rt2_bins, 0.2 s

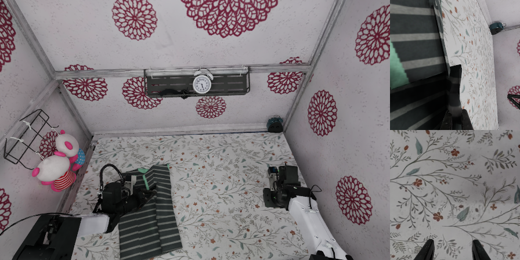R 292 -347 98, 40 0 -91, -1 -100 0, 40. L 346 146 65, 54 -72 -43, 2 -50 87, 11. Camera -61 -44 887, 69 -1 -72, -3 -100 -2

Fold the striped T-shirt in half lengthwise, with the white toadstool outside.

0 128 128 128 128 128 128 144 130 107 135 134 128 127 255
